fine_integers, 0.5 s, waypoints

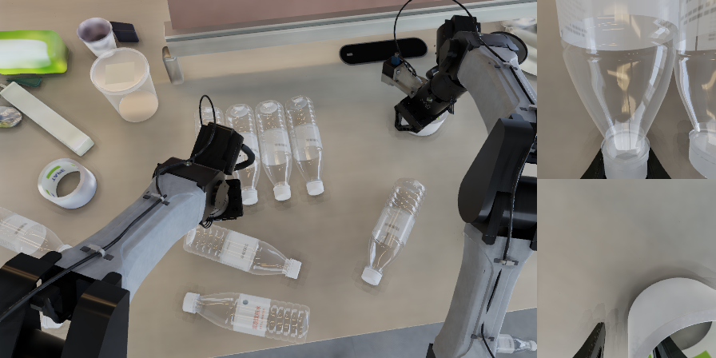R 493 -341 19, 16 11 -98, 50 -86 -1, 41. L 358 73 21, 25 -1 -97, -3 -100 0, 29. Camera 101 10 700, 40 -6 -91, -14 -99 0
49280,-34120,1906,-29617,-7987,-2840,4103,35760,7311,2080,31151,-442,3903,2939

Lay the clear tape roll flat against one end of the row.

49288,-34152,1854,-29609,-8007,-2827,0,35760,7403,2044,31152,-452,3918,5572
